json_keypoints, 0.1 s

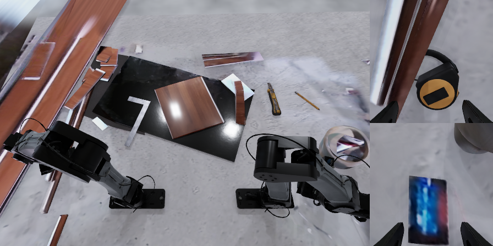R 48 -398 41, 50 -17 -85, -30 -95 1, 69. L 123 510 52, 16 6 -99, 32 -95 -1, 78. Camera -165 38 874, 49 2 -87, 0 -100 -2
{"right": {"points": [-12.1, -377.7, 143.0, 61.7, -355.7, 40.8, 35.1, -440.5, 42.0]}, "left": {"points": [104.0, 503.2, 169.8, 138.7, 463.9, 51.3, 107.8, 556.9, 51.8]}}

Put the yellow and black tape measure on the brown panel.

{"right": {"points": [-7.6, -379.1, 133.4, 66.8, -354.5, 32.4, 39.6, -438.4, 30.5]}, "left": {"points": [107.8, 499.4, 159.0, 142.3, 458.7, 40.9, 110.5, 551.2, 40.3]}}
